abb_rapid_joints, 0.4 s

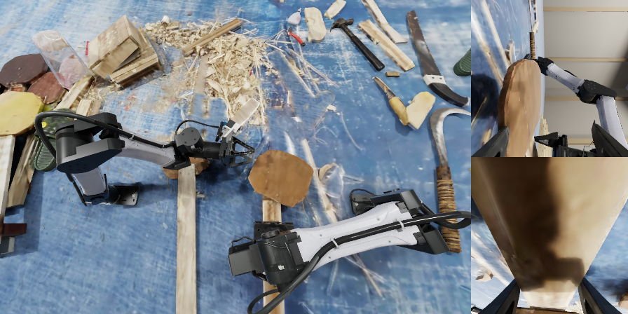R joints 108 131 121 -90 12 -72, -90 -93 106, 23 -9 -97, -1 100 -9, 58. L joints -68 119 51 68 28 -91, 123 -20 150, -9 -100 0, 1 0 100, 83. Camera -82 -3 712, 33 5 -94, 4 -100 -3
T_ROB_R: MoveAbsJ [107.7,130.9,121.5,-90.1,11.9,-72.5], vmax, fine, tool0;
T_ROB_R: g_MoveTo 57.7;
T_ROB_L: MoveAbsJ [-67.8,118.8,50.7,67.7,27.9,-90.6], vmax, fine, tool0;
T_ROB_L: g_MoveTo 82.8;

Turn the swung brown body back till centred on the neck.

T_ROB_R: MoveAbsJ [108.5,126.7,123.0,-91.0,14.8,-72.6], vmax, fine, tool0;
T_ROB_R: g_MoveTo 16.8;
T_ROB_L: MoveAbsJ [-70.4,124.3,61.4,61.7,24.4,-90.4], vmax, fine, tool0;
T_ROB_L: g_MoveTo 81.7;
